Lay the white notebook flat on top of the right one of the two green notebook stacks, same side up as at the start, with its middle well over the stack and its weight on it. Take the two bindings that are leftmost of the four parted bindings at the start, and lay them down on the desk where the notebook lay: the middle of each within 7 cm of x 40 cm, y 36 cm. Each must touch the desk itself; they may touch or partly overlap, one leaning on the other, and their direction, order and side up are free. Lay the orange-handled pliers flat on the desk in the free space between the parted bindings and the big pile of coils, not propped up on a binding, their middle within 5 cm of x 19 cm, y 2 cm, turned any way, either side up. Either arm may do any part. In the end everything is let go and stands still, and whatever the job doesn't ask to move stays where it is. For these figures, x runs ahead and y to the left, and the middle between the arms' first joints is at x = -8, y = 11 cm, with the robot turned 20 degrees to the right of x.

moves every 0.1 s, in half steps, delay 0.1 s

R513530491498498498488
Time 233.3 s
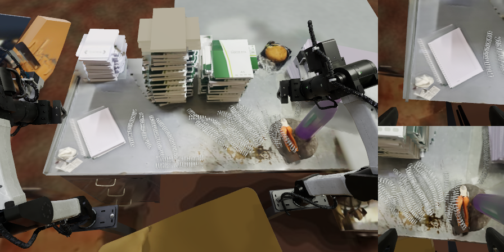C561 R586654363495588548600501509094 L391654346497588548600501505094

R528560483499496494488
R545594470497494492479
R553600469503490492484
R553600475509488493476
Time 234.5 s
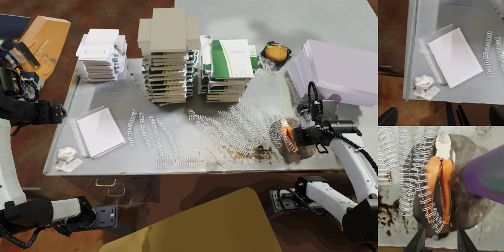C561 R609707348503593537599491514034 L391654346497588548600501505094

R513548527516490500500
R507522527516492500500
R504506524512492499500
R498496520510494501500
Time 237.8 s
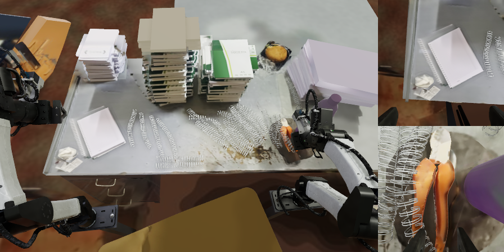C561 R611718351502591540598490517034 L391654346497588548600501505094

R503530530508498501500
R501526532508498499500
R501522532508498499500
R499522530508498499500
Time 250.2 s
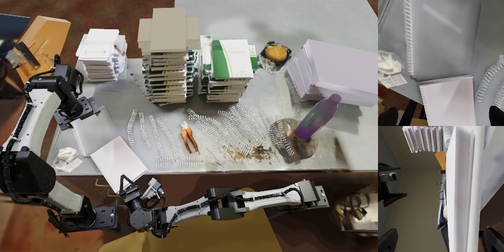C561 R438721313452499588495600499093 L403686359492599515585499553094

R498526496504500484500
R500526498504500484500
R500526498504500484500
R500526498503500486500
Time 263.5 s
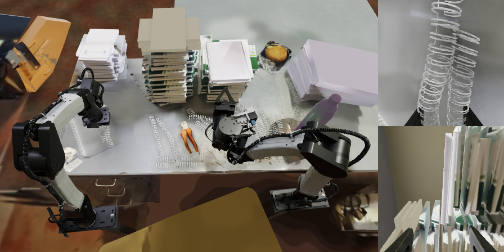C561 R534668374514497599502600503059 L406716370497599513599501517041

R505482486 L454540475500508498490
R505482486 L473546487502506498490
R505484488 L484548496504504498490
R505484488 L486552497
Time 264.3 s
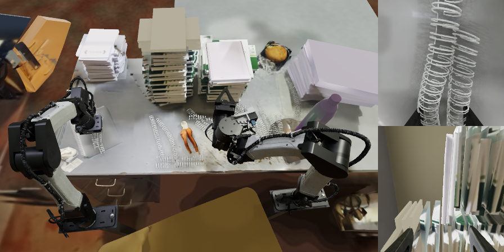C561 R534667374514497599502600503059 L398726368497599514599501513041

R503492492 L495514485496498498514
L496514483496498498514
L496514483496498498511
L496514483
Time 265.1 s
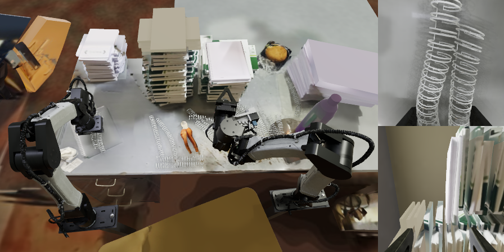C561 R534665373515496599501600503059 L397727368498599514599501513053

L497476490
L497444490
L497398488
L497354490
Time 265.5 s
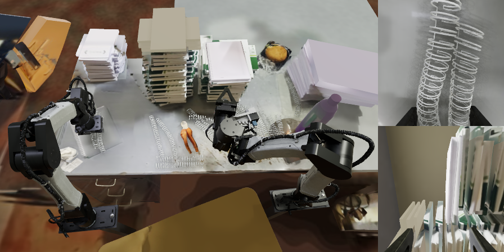C561 R534665373515496599501600503059 L397725368498599513599500513053

L498338476
L500344456
L502382440490498497500
L502410438486498497500
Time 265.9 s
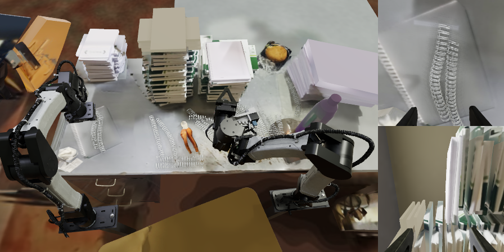C561 R534665373515496599501600503059 L397700370497598519599500513053

L501446448486498497500
L500464458490498497500
L499474468494498497500
L498476476
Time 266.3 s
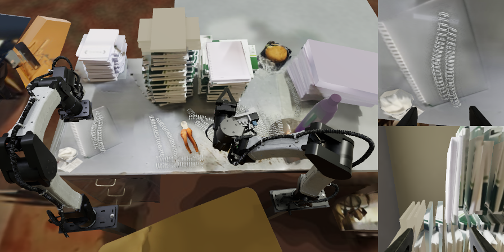C561 R534665373515496599501600503059 L398697366498599513599500513053

L498474480
L498474482
L498474482
L498474484
L498474484
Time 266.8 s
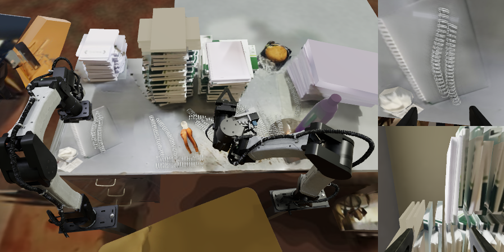C561 R534666373515497599502600503059 L398697365499599512599500513053

L497476486
L497480490
L499480490
L499480492
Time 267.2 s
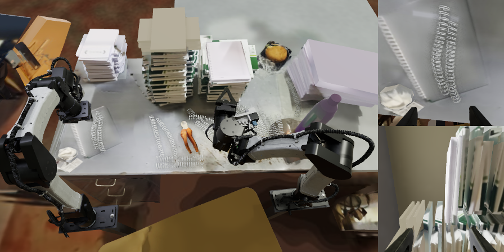C561 R534666373515497599502600503059 L398696364499599512599500513053

L499480492
L499480492
L499480492
L499480492
L499480492
L499480492
L499482494
L498488496
hold
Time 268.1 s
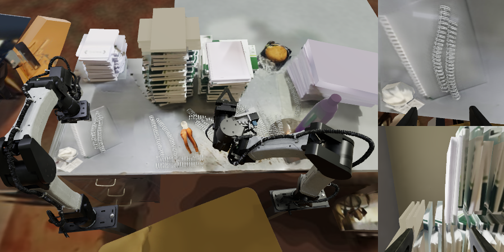C561 R534666373515497599502600503059 L397693363499599514599499513053

hold
hold
hold
hold
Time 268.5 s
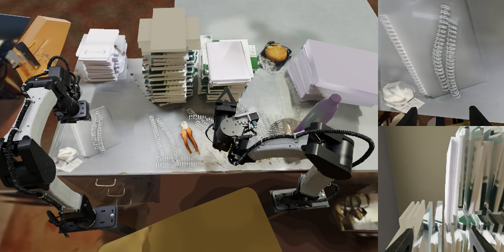C561 R534666373515497599502600503059 L397693363499599513599499513053

hold
hold
hold
hold
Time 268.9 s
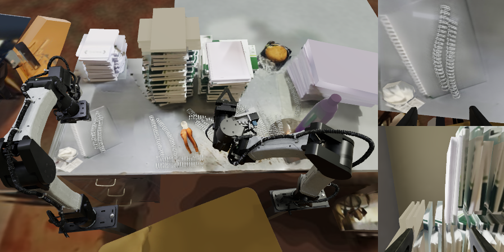C561 R534666373515497599502600503059 L397693363499599513599499513053

hold
hold
hold
hold
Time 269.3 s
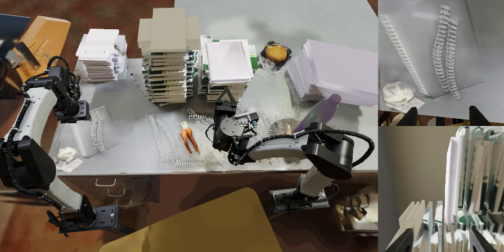C561 R534666373515497599502600503059 L397693363499599513599499513053

hold
hold
hold
hold
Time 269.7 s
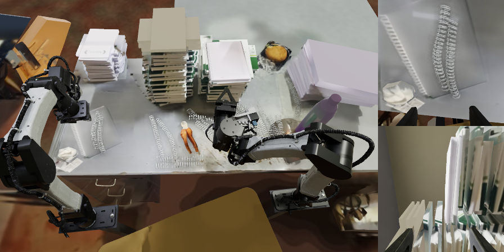C561 R534666373515497599502600503059 L397693363499599513599499513053

done
